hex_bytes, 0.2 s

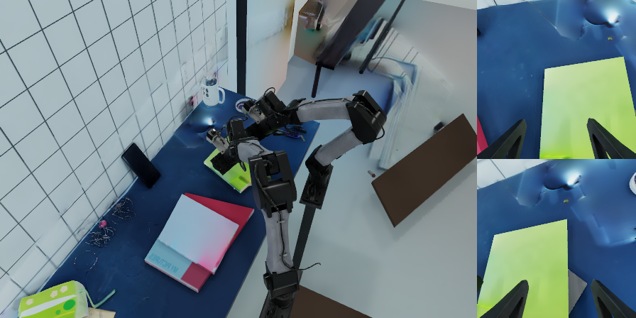R 44 945 973, -54 76 35, 67 14 73, 74. L -61 959 856, -38 79 48, 69 -11 72, 74. Camera 1050, 0 74 67, 100 0 0

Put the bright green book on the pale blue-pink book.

7FE80380780080080030F8058037FC8008008002FA
